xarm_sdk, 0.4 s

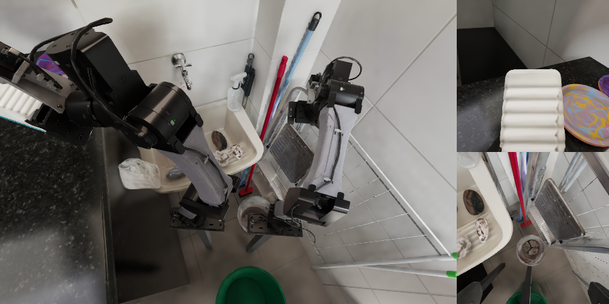R 280 -197 525, 48 -1 -87, -2 -100 0, 92. L 38 365 779, 10 96 -25, 99 -7 12, 39. Camera -182 39 1055, 51 1 -86, 6 -100 2
right.set_servo_cartesian([279.6, -196.5, 524.9, 179.9, -29.0, -1.0])
right.set_gripper_position(850)
left.set_servo_cartesian([37.8, 365.2, 779.4, 154.5, -74.1, 110.7])
left.set_gripper_position(359)

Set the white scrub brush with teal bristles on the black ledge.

right.set_servo_cartesian([279.5, -196.5, 525.0, 179.9, -29.0, -1.0])
left.set_servo_cartesian([-12.1, 378.0, 762.5, 161.9, -69.7, 115.0])
left.set_gripper_position(297)
